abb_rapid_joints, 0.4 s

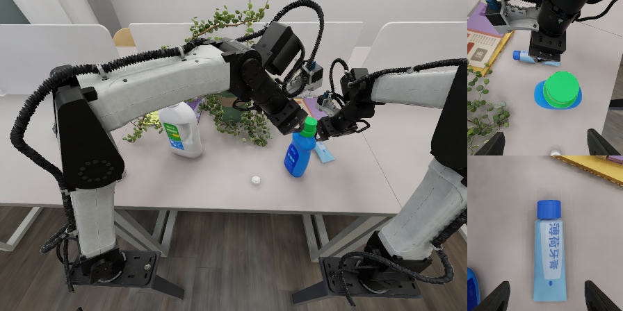R joints 0 105 75 -41 -7 -19, 407 -291 74, 32 12 -94, 34 -94 0, 71. L joints -52 115 113 -46 7 11, 314 -129 224, 30 -60 -74, -91 -42 -3, 76. Camera -86 2 548, 64 3 -77, 3 -100 -1
T_ROB_R: MoveAbsJ [-0.3,104.6,75.0,-41.5,-7.0,-18.8], vmax, fine, tool0;
T_ROB_R: g_MoveTo 70.5;
T_ROB_L: MoveAbsJ [-52.0,115.2,112.8,-46.1,7.4,11.1], vmax, fine, tool0;
T_ROB_L: g_MoveTo 75.9;

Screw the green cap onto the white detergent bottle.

T_ROB_R: MoveAbsJ [-0.6,103.4,76.2,-42.4,-7.4,-19.7], vmax, fine, tool0;
T_ROB_R: g_MoveTo 70.7;
T_ROB_L: MoveAbsJ [-53.3,117.6,116.2,-45.2,7.9,9.0], vmax, fine, tool0;
T_ROB_L: g_MoveTo 76.5;
